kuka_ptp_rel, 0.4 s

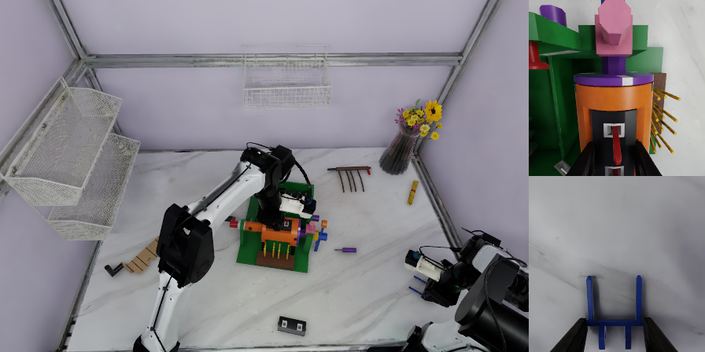R joints -41 83 39 -46 -12 -92, 176 -413 18, 12 15 -98, 78 -63 0, 48. L joints -36 126 119 -78 12 63, 337 7 129, -6 -23 -97, -98 18 2, 35. Camera -116 60 878, 64 -2 -77, -2 -100 0

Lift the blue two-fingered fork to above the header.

R: GRIP(5.3)
L: PTP_REL {A1 0.00, A2 -1.35, A3 1.18, A4 0.69, A5 0.93, A6 0.25}
L: GRIP(46.0)
